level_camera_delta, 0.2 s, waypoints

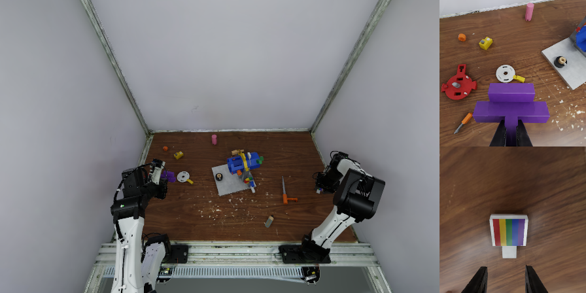R 518 873 420, 0 100 -1, 87 0 -50, 40. L -249 669 367, 20 67 72, 96 -1 -27, 12. Camera 910, -1 77 64, 100 2 0

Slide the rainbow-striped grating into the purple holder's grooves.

R500522500500498500501 L500500499501500500488
